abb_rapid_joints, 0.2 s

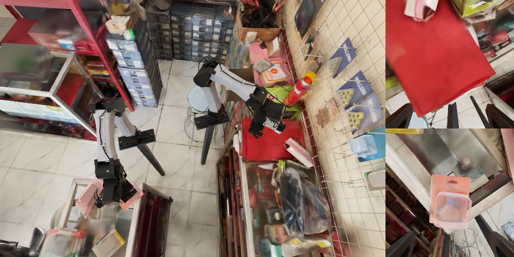R joints -11 86 66 -59 9 44, 286 -311 399, 15 -19 -97, -83 -56 -2, 92. L joints 44 68 57 -56 1 2, 188 418 430, 26 25 -93, 67 -74 -1, 91. Camera 466 -26 1313, -39 11 -91, 28 96 0
T_ROB_R: MoveAbsJ [-11.2,85.5,65.6,-58.6,9.5,43.8], vmax, fine, tool0;
T_ROB_R: g_MoveTo 92.0;
T_ROB_L: MoveAbsJ [44.5,68.4,56.8,-56.0,0.9,2.3], vmax, fine, tool0;
T_ROB_L: g_MoveTo 90.8;

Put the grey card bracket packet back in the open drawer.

T_ROB_R: MoveAbsJ [-8.0,85.9,63.4,-57.8,13.3,52.5], vmax, fine, tool0;
T_ROB_L: MoveAbsJ [60.5,68.6,57.5,-59.9,2.9,7.5], vmax, fine, tool0;
T_ROB_L: g_MoveTo 92.0;
